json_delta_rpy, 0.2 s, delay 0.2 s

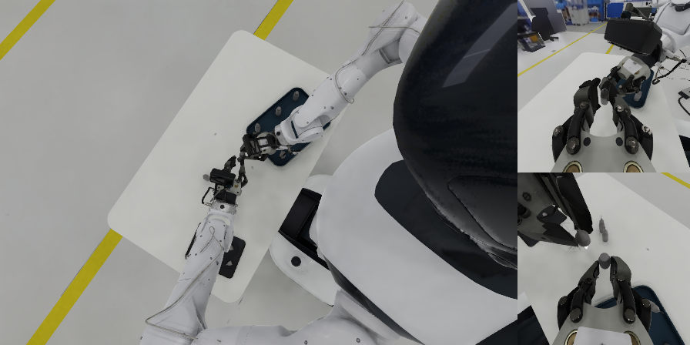R 371 -21 125, 53 67 -52, 78 -62 0, 19. L 365 17 190, 31 -95 -9, -95 -31 0, 14. Camera 212 137 972, 10 -15 -98, -84 -54 0

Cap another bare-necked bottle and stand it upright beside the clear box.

{"right": {"grip": 0.00}, "left": {"position": {"x": 0.0, "y": 0.2, "z": 0.3}, "grip": 0.00}}
